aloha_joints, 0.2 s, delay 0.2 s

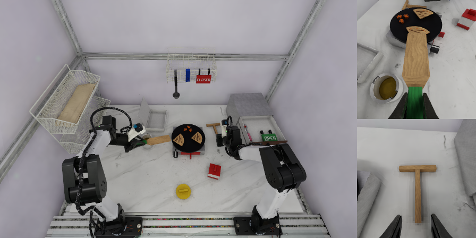R joints 13 105 47 21 3 3, 455 -206 58, 79 12 -60, 15 -99 0, 40. L joints 10 94 67 -49 51 72, 348 228 149, 27 -75 -61, -94 -34 0, 18. Camera -126 54 890, 65 -1 -76, 0 -100 1
[0.169, 1.648, 1.176, -0.848, 0.894, 1.251, 0.19, 0.228, 1.825, 0.820, 0.361, 0.059, 0.051, 0.44]

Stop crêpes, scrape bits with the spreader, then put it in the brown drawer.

[0.169, 1.648, 1.176, -0.848, 0.894, 1.251, 0.00, 0.221, 1.949, 0.851, 0.451, 0.053, 0.047, 0.43]
